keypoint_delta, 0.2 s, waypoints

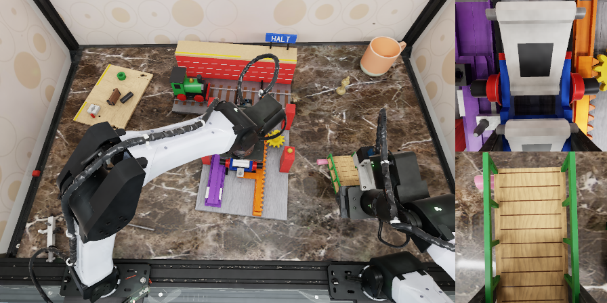R 280 632 182, -4 93 38, 100 2 6, 67. L 22 653 319, 4 96 29, 99 0 -12, 59. Camera 702, -2 90 44, 100 3 0

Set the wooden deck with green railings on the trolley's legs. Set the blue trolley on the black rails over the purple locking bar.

R501496503542499508461497503 L498500500513502494486502496
